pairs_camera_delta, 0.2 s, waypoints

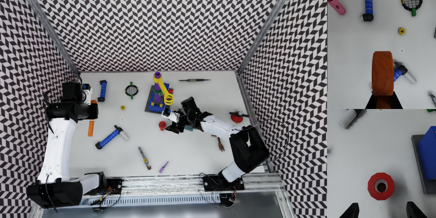R 29 81 941, -70 20 68, 23 -85 48, 62. L -326 13 788, -3 3 100, 100 -2 3, 16. Camera 943, 2 -49 -87

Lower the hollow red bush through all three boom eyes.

R: position x=-1 y=+3 z=+1 rotation rx=-0.4 ry=-0.1 rz=-0.1 grip=+1 | L: grip=-16
